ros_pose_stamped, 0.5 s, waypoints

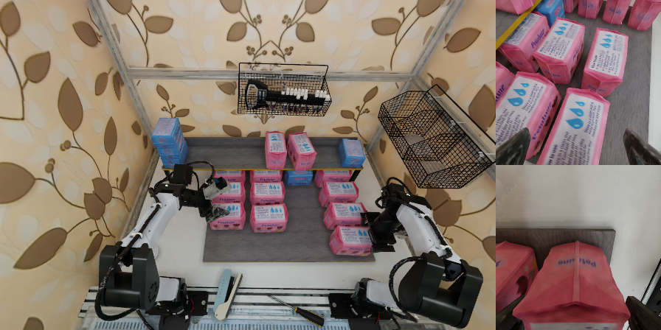R 196 -364 99, 0 3 -100, -100 -1 0, 91. L 293 165 171, 25 -74 -63, -94 -33 1, 92. Camera -123 69 882, 64 1 -77, 1 -100 0
right_pose: {position: {x: 0.1958, y: -0.3642, z: 0.0992}, orientation: {x: -0.711, y: 0.703, z: 0.011, w: 0.008}}
right_gripper: {position: 0.0910}
left_pose: {position: {x: 0.2925, y: 0.1652, z: 0.1714}, orientation: {x: 0.739, y: -0.518, z: 0.349, w: 0.253}}
left_gripper: {position: 0.0919}

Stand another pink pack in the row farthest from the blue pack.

right_pose: {position: {x: 0.1969, y: -0.3645, z: 0.0995}, orientation: {x: -0.711, y: 0.703, z: 0.010, w: 0.007}}
right_gripper: {position: 0.0923}
left_pose: {position: {x: 0.3309, y: 0.1092, z: 0.2066}, orientation: {x: 0.813, y: -0.372, z: 0.412, w: 0.177}}
left_gripper: {position: 0.0928}
